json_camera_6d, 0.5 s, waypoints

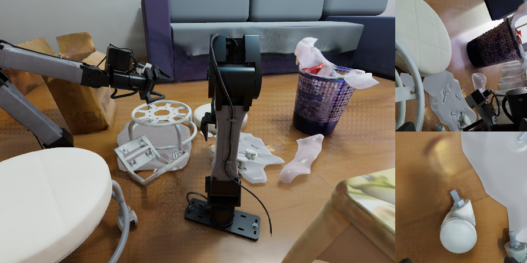R 73 25 747, -1 84 55, 99 9 -13, 76. L -120 -167 767, 83 2 55, 46 -58 -67, 86. Camera 488, 0 -86 -50
{"right": {"position": [0.073, 0.025, 0.747], "rotation": [0.156, -0.538, 0.828, 0.988, 0.091, -0.127], "gripper": 0.076}, "left": {"position": [-0.120, -0.167, 0.767], "rotation": [-0.311, -0.811, 0.496, 0.458, -0.585, -0.669], "gripper": 0.086}}

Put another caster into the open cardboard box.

{"right": {"position": [0.073, 0.063, 0.768], "rotation": [0.156, -0.542, 0.826, 0.988, 0.093, -0.126], "gripper": 0.076}, "left": {"position": [-0.121, -0.170, 0.767], "rotation": [-0.322, -0.811, 0.489, 0.454, -0.586, -0.672], "gripper": 0.087}}
